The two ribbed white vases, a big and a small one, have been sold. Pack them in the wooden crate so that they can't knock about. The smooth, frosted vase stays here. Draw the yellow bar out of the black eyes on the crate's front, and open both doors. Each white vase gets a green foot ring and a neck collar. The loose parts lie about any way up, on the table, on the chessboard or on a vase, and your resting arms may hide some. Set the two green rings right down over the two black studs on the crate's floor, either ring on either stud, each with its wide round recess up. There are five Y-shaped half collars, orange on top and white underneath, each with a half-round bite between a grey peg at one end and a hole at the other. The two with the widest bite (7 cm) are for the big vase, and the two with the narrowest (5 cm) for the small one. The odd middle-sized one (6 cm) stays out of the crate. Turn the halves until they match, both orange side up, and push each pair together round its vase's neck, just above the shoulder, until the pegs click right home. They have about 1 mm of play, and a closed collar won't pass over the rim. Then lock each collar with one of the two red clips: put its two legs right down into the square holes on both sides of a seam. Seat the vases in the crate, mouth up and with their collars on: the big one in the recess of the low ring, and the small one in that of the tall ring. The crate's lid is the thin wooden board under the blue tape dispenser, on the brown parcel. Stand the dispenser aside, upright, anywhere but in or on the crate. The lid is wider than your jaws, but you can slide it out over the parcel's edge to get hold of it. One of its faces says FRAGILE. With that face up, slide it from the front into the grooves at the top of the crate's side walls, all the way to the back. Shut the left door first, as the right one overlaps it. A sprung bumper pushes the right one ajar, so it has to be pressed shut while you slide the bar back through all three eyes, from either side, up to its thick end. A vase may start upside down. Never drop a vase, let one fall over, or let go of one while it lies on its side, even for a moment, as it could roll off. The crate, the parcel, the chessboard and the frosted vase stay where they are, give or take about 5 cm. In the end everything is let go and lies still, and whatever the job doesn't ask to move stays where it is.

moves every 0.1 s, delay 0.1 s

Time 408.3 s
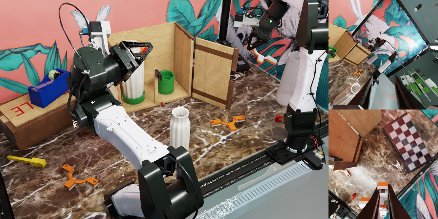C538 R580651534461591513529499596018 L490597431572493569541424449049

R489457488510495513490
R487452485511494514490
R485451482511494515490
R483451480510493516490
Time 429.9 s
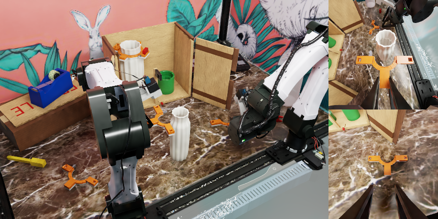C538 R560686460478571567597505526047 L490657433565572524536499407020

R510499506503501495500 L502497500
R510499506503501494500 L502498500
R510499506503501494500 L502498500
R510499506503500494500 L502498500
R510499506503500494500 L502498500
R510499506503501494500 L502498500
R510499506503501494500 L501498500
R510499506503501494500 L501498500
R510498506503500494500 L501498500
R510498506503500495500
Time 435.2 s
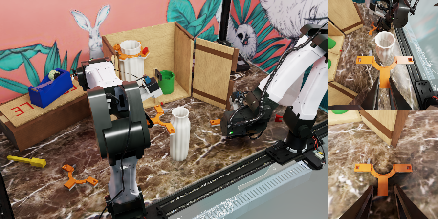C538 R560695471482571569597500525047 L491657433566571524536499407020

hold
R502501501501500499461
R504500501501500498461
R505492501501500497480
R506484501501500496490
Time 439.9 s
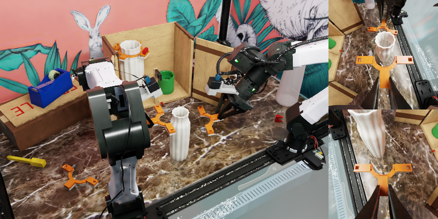C538 R542666451440579488481501598019 L491657433566571524536499407020

R479470489499487513490
R479470492498489512490
R479470493498491512490
R481472493498492512490
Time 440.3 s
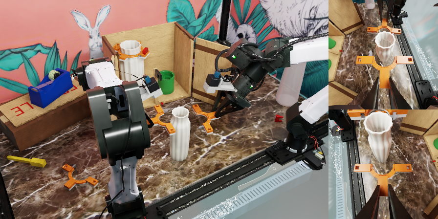C538 R539663450438577482472500596019 L491657433566571524536499407020

R481476493498493510490 L503500501
R480479494497494509490 L505500502
R479480495497495508490 L507500503
R482480495497495508490 L505500503
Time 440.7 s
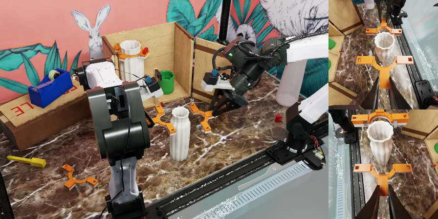C538 R537662449438576479469501595019 L492657433566571524535499406020

R484479495498496509490 L502501503
R486479495498496509490 L500502503
R487479495499496509490 L500502502
R488479495499496509490 L501502502
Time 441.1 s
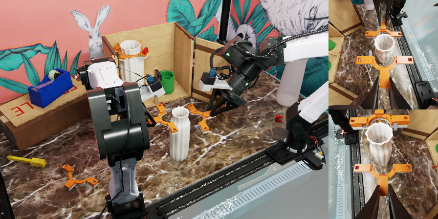C538 R536662449438576478469502595019 L493656433566571524535499406020

R488479496499496509490 L501502502
R488479496499496509490 L501502502
R488479495499496509490 L500502501
R488480495499496509490 L500502501
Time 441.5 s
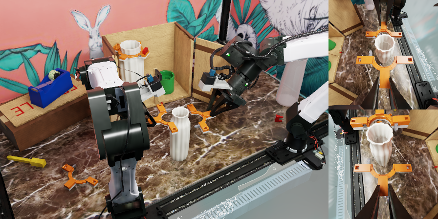C538 R536662449438576478468502595019 L493656433566571524535499406020

R488480496499496509490 L500502501
R488479496499496509490 L500502501
R488480495499496508490 L500502501
R488480495498497508490 L500502500
R500500500500500500490 L500500500
R500500500
hold
R498498499
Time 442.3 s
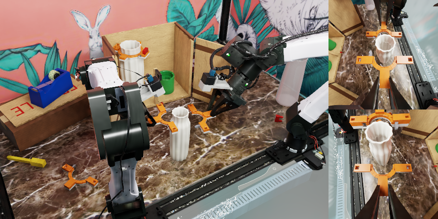C538 R536662450439576479469502595019 L493656434566571525535499407020

R494492497499498504490
R487482495498496509490
R484477493497496511490
R484477493497496510490
R486478494498496510490
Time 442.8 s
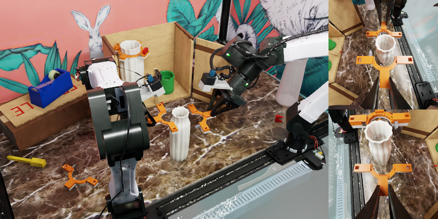C538 R536662450439576479469501595019 L493656434566571525536499407020

R487480494498496509490
R487480494498496509490
R488480494498496508490
R488481495498496508490
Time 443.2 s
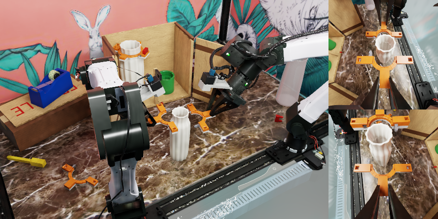C538 R536662449438576478468502595019 L493656434566571525536499407020

R488481495498497508490
R488481495498497508490
R488481495498497508490
R488481495498496508490
R488481495498496508490
R488481495498497508490
R488480495499497508490
R488480496499497509490
R500500500500500500490
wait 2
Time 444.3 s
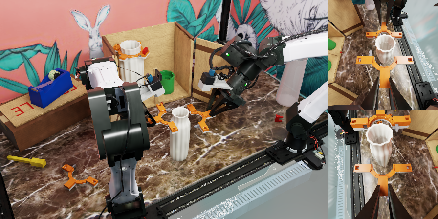C538 R536662449439576478468502595019 L493656434566571525536499407020

R498498498
R497497497
R497496497
R495494497499498503490
R493489496499498505490
R492487495499498506490
R492487495499498506490
R492487496499498506490
R492487497499498506490
R492487497499498506490
R492487497499498506490
R492487496499498506490
R492487496499498506490
R492487497499498506490
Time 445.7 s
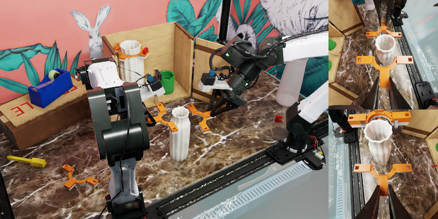C538 R536662450439577479469502595019 L493656434566571525536499407020

R493488497499499505490
R493488497499499505490
R493488497499498505490
R493488497499498505490
R493488497499498505490
R493488496499498505490
R493488496499498505490
R494489497499499505490
R494489497499499505490
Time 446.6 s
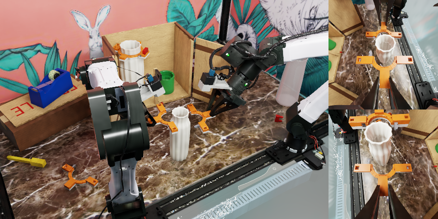C538 R536662450439576479469502595019 L493656434566571524536499407020

R494489497499499504490
R495490497499499504490
R495490497499499504490
R495490497499499504490
R495490497499499504490
R495490497499499504490
R495490497499499504490
R496491497499499504490
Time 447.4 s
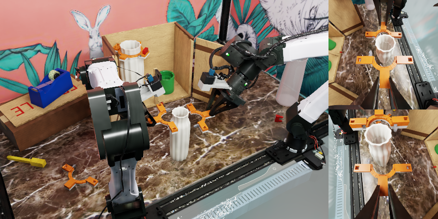C538 R535662450438575478469501595019 L493656434566571524536499407020

R497492497499499503490
R498495498
R499497498
R499498499
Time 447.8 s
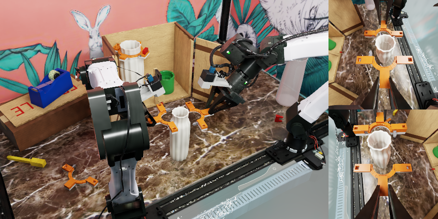C538 R535660449436574478468501595019 L493656434566571524536499407020

hold
R497495497500498502490
R495491496499498504490
R493490495499498505490
R493490496499498505490
R495492497500498503490
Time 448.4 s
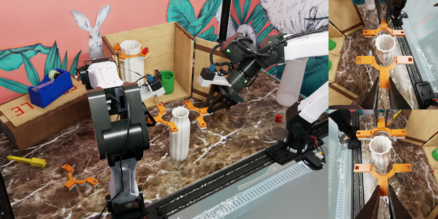C538 R533658449434572476467501594019 L493656434566571524536499407020

R497494498
R498497499
hold
hold
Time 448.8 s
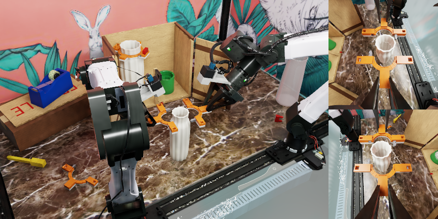C538 R532656448433570476466501594019 L493656434566571524536499407020

hold
R495503499 L503501502
R491506499501501499490 L505501503500499501490
R491507499 L504501504
R491505499 L505501504
R492503500501501500490 L505502504
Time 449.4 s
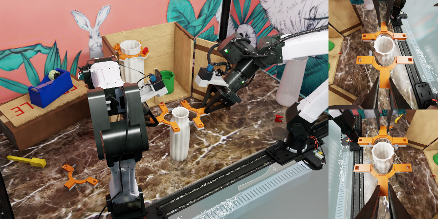C538 R531657447434570474465501594019 L494656434566571524535498406020

R493502501 L505502503501499501490
R493501501 L504504502
R494499500 L503505502
R494499500501501501490 L503505502
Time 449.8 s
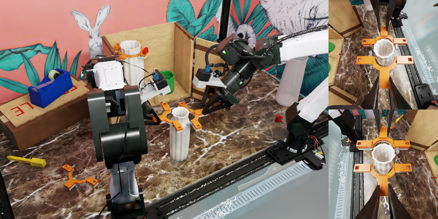C538 R529657446434570474464501593019 L496655434566571524535499406020

R495499501 L503506502
R495500502 L503506501
R496501502 L503506501
R496500502 L502506501
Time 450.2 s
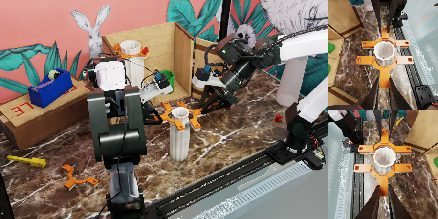C538 R528656445433569473463501593019 L497655435566572524535499406020

R496500502 L502506501500500501490
R497500503 L501506501
R497502503 L501506500
R498503504 L500506500
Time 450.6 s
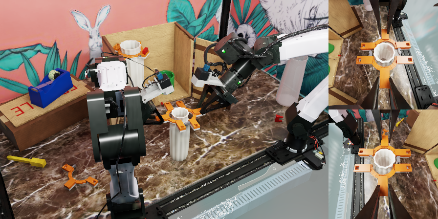C538 R527656445433569473463501593019 L498655435565572524535499406020

R498503504 L500506501
R498503504 L500505501
R498503504 L500505500
R498502504 L499505500
R498502504 L499505500
R498502503 L499505500
R499503503 L499505500
R499503504 L499505500
R499503504 L499505500
R499503504 L499503501
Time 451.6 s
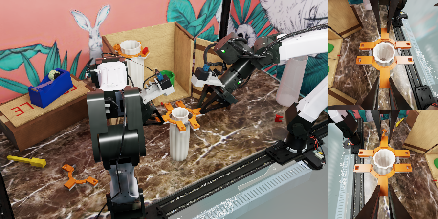C538 R527656445433569473464501593019 L498656435565572523535499406020

R499503504
R499503504
R499503503
R499502502
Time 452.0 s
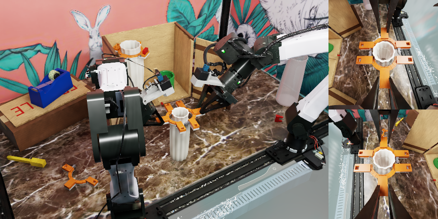C538 R527656445433569474464500593019 L498657435565572524535499406020

hold
hold
hold
hold
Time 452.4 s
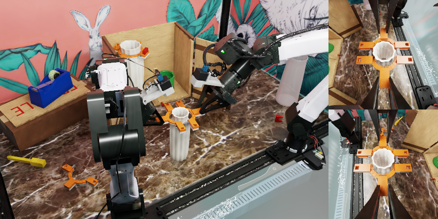C538 R527656445433570475465500594019 L498657435565572524535499406020

R499500500 L501500500
R498500500499500501490 L501500501
R497500500 L501500501
R497500499 L502500501
R498500499 L502501501
R498501499 L503501501
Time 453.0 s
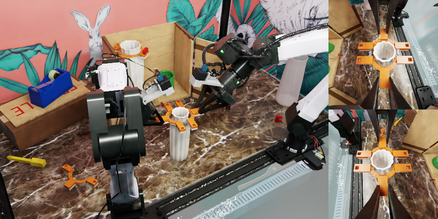C538 R526656446432569475465500594019 L498657435565572524535499406020

R498500498 L503500501
R498500498 L503500501
R498500498 L502500501
R497499498 L502500501
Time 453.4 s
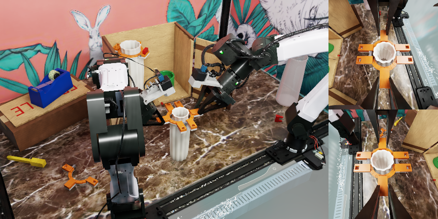C538 R526657445432569475465500594019 L499657435565572524535499407020

R498499498 L502500501
R499498499500500500490 L502500501
hold
hold
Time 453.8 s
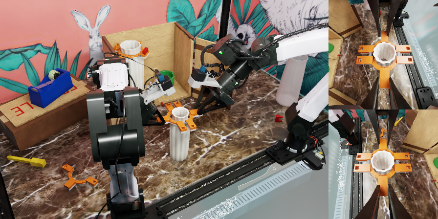C538 R525657445432569475465500594019 L499657436565572524536499407020

hold
hold
hold
hold
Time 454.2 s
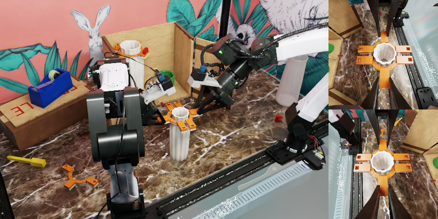C538 R525657445432569475465500594019 L499657436565572524536499407020

hold
R497498499 L502498501500500499490
R494496498499500502490 L504497502500499498490
R492495498 L506495502501499497490
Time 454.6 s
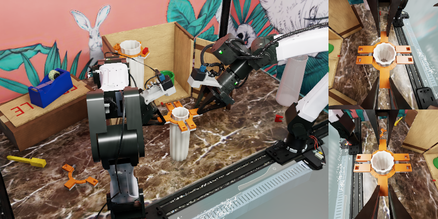C538 R525656445433570475466501594019 L499657436565572524536499407020

R492494498499500503490 L507493503501500496490
R490493497499500504490 L509492504502500496490
R489492497500500505490 L510490504503501495490
R489492497500500505490 L511489505504501495490
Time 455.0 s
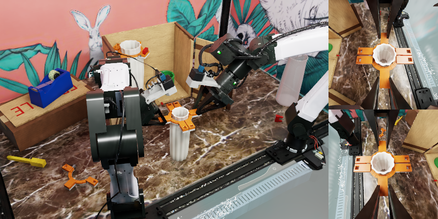C538 R525657444433570475466502594019 L500657436565573523536498407020

R488491498499500505490 L511488505504501494490
R488491498499500505490 L511488505504501494490
R488490498499500506490 L510487505504500494490
R494494500500499504490 L507489502503501494490
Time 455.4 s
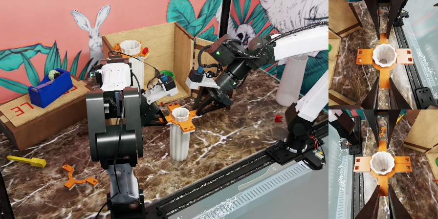C538 R525657444435571474466502594019 L501657435564574523535498406020

R499498501501499503490 L505491500502501494490
R501499501501499503490 L504492499502501494490
R504501502 L501494499501501496490
R507503503501499502490 L499497498500501496490
R507504503 L499497498500501497490
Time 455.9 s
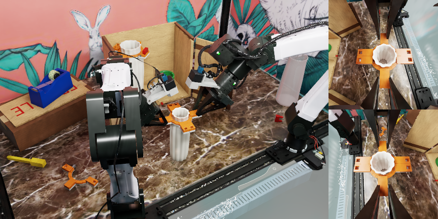C538 R525657444434571475466502594019 L501657435565573523535498406020

R504503501 L499498499
R502503500 L499498501501500499490
R500501500500499501490 L500498502
R497499500500499502490 L500497503
R496498501 L501497503501499499490
R496498501 L501497503
R496498501 L500497503
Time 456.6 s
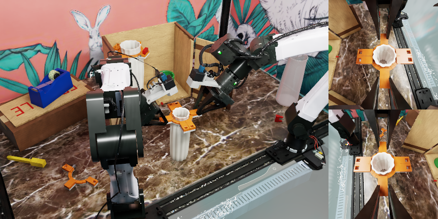C538 R525656444433570475465501594019 L501657435565572523535498406020

R496497501 L500497503
R497497501 L500497503
R497497501 L500497503
R497497501 L500497503
R497497501 L500497503
R497497501 L500497503
R497497501 L500497502
R497497501 L501497502
R497497501 L501497502
R497497500 L501497502
R497497499 L501497502
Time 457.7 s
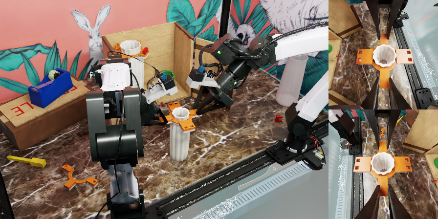C538 R525656444433570475465501594019 L501657436565572523536498407020

R497497499 L501497501
R501501500500500500490 L500499500
R504505500500500498490 L499500500500500500490
R505506501500501497490 L500501499
R505506501500501497490 L499502498499500500490
R507508500500500496514 L499502498
R509509499500500495513 L499502498
R515500499499498496510 L499502498
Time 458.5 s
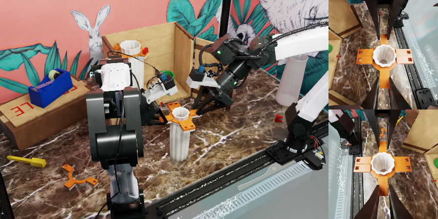C538 R525656444433570475465501594026 L501657436565572524536498407020

R522492498499496497500 L500502497
R530482503499498496500 L500502497
R535475507499500495500 L500502497
R539480512500507491500 L500502497
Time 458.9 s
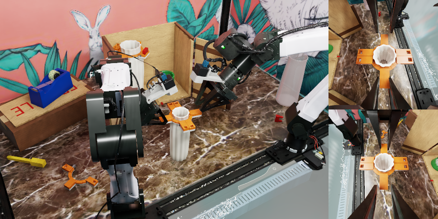C538 R527651445432568474464500593032 L501657436565572524536499407020

R543491515500513486500 L500502497
R550511514500515479500 L500501498
R554524515501517474500 L501500499500500500490
R556536515501515471500
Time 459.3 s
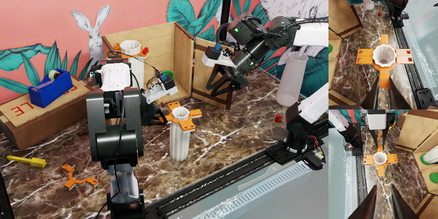C538 R536642450432571481473500596032 L501657436565572524536498407020

R557540515502512471500
R558541516502510473500
R559539517502509474500
R561540516502507474500
